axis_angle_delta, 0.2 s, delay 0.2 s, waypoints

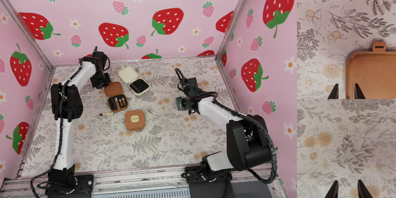R 331 -243 92, 52 5 -85, 9 -100 0, 30. L 512 191 46, 19 5 -98, 29 -96 1, 23. Camera -136 -45 849, 56 -2 -83, -7 -100 -2

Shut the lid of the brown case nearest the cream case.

right position: 0.0 0.0 0.0; rotation: -0.09 -0.75 0.66 0.2; gripper: 3.0
left position: -0.5 -0.1 -2.2; rotation: 0.69 0.07 -0.72 0.3; gripper: 2.3
